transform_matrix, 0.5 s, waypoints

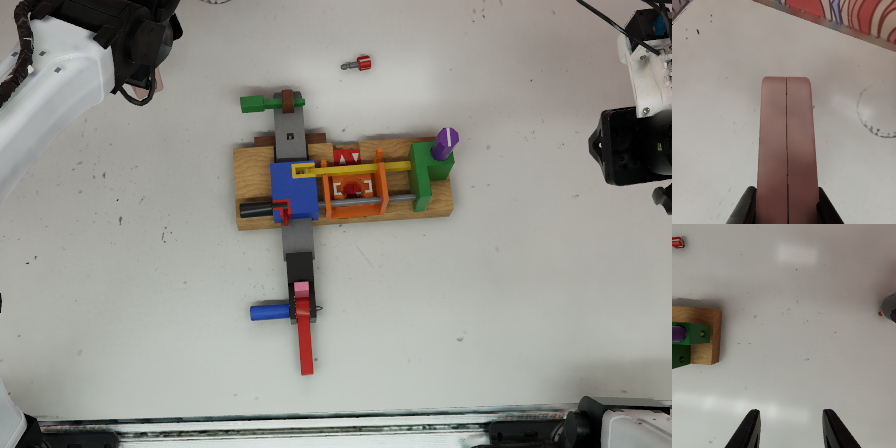R 291 -313 201, 41 5 -91, 13 -99 0, 40. L 469 204 148, 59 34 -73, 47 -88 -3, 31. Camera 0 0 854, 31 -5 -95, -3 -100 4
right matrix: 0.903 0.130 0.410 0.291 0.121 -0.991 0.049 -0.313 0.413 0.005 -0.911 0.201; gripper: 0.040
left matrix: 0.656 0.469 0.592 0.469 0.326 -0.883 0.338 0.204 0.681 -0.029 -0.732 0.148; gripper: 0.031

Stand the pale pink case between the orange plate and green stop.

right matrix: 0.902 0.130 0.412 0.291 0.121 -0.991 0.049 -0.313 0.415 0.005 -0.910 0.201
left matrix: 0.701 0.221 0.678 0.372 0.163 -0.975 0.149 0.035 0.694 0.006 -0.720 0.193; gripper: 0.000
